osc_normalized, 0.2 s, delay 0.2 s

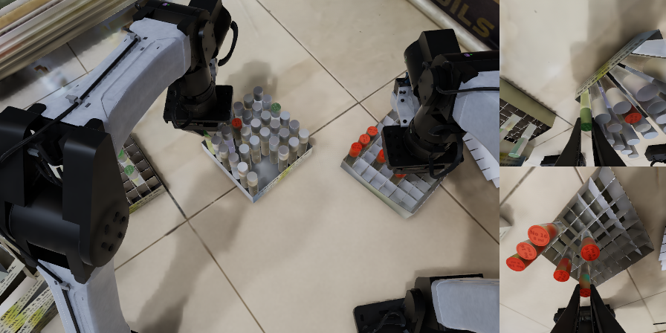R 226 -254 88, 1 -1 -100, -12 -99 1, 15. L 354 54 86, -2 0 -100, -22 -98 0, 15. Camera 6 0 705, 40 -1 -92, -15 -99 -5

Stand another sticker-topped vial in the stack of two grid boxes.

[0.001, 0.010, -0.001, 0.009, 0.013, 0.004, 0.38, -0.003, 0.004, 0.057, 0.000, 0.000, 0.000, 0.78]
